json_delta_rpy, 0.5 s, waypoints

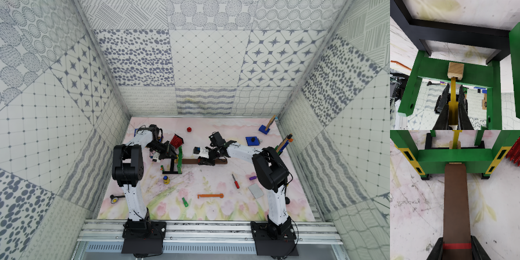R 351 39 46, -1 69 -73, 100 1 -1, 30. L 355 184 90, -10 -71 -70, 99 1 -15, 11. Camera -95 65 906, 62 1 -78, 1 -100 0

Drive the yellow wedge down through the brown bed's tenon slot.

{"right": {"position": {"x": -0.2, "y": 0.2, "z": 0.1}, "rotation": {"roll": 0.1, "pitch": 0.0, "yaw": 0.0}, "grip": 0.00}, "left": {"position": {"x": 1.2, "y": -0.1, "z": -3.0}, "rotation": {"roll": 0.0, "pitch": -0.6, "yaw": 0.1}, "grip": 0.00}}
